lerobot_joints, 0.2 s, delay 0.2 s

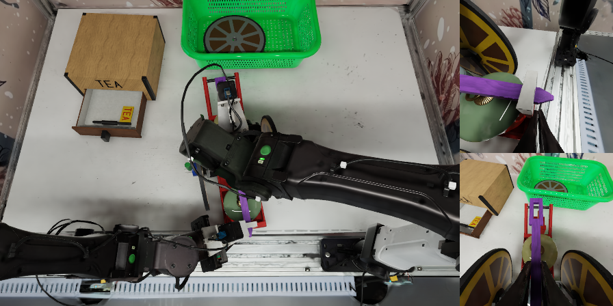R joints 67 92 65 -32 38 45, 252 1 160, 72 12 -68, 18 -98 1, 13. L joints -91 76 11 35 -16 -8, 42 -18 75, 26 -83 -49, -96 -29 0, 0. Camera -1 0 700, 34 0 -94, 0 -100 0
{"right_j1.pos": 66.8, "right_j2.pos": 92.1, "right_j3.pos": 65.1, "right_j4.pos": -31.7, "right_j5.pos": 38.4, "right_j6.pos": 45.0, "right_grip.pos": 15, "left_j1.pos": -90.8, "left_j2.pos": 76.4, "left_j3.pos": 11.2, "left_j4.pos": 35.3, "left_j5.pos": -15.6, "left_j6.pos": -8.4, "left_grip.pos": 0}

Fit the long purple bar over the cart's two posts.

{"right_j1.pos": 67.0, "right_j2.pos": 91.3, "right_j3.pos": 64.9, "right_j4.pos": -33.6, "right_j5.pos": 38.6, "right_j6.pos": 46.1, "right_grip.pos": 0, "left_j1.pos": -90.8, "left_j2.pos": 76.4, "left_j3.pos": 11.2, "left_j4.pos": 35.3, "left_j5.pos": -15.7, "left_j6.pos": -8.4, "left_grip.pos": 0}
